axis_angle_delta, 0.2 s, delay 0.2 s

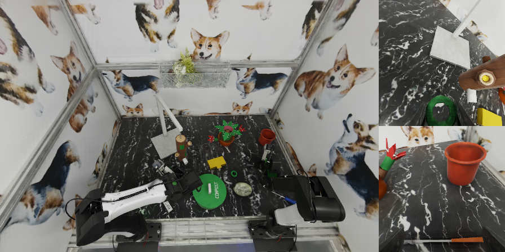R 353 -351 68, 87 -19 -46, -23 -97 -3, 95. L 227 158 169, 79 25 -57, 53 -74 42, 36. Camera -129 70 893, 66 -1 -75, -2 -100 -1

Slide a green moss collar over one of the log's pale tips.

right position: 0.0 0.0 0.0
left position: 3.1 -1.0 4.8; rotation: -0.54 -0.82 0.20 21.2; gripper: 2.8
